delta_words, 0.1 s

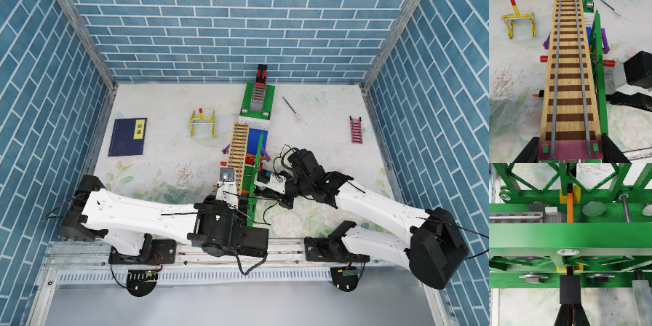R 85 782 330, -71 70 12, 18 1 98, 5. L -22 653 263, 11 63 77, 99 -4 -11, 53. Camera 890, 2 87 49, 100 -2 0

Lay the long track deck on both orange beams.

R tipaway 0 close 5 L right 7 down 15 near 11 tipaway 6 cw 3 tipleft 1 close 41
